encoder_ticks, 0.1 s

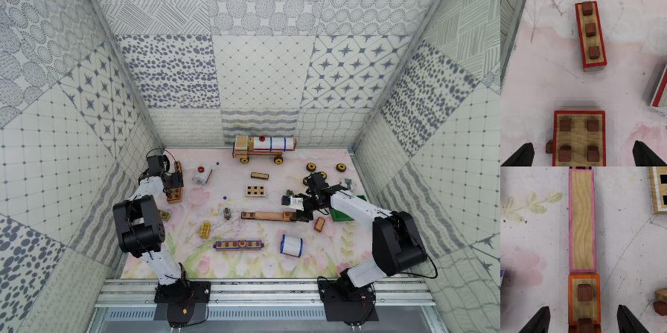R joints 17 90 55 -38 -27 -65, 287 -131 78, 11 52 -85, 99 -9 8, 55. L joints 17 102 71 -23 2 4, 441 427 92, 55 11 -83, 20 -98 0, 82. Camera -112 59 894, 63 -1 -78, -1 -100 0
2243,3073,2679,1614,1738,1310,55,2238,3211,2852,1785,2072,2096,82

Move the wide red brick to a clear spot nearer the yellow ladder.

2243,3071,2675,1617,1740,1310,55,2246,3235,2873,1754,2075,2109,82
